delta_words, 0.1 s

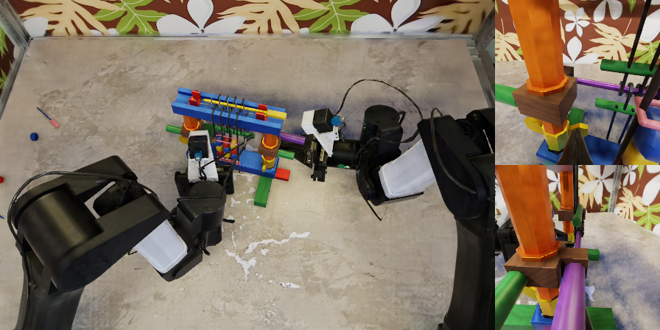R 60 652 392, -97 13 21, 21 0 98, 0. L -88 651 389, -5 14 99, 100 -1 5, 0. Camera 720, -1 88 48, 100 1 0

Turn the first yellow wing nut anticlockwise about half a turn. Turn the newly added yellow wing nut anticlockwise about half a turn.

R right 1 up 1 near 8 tipaway 1 ccw 3 tipleft 1 L right 0 tipaway 0
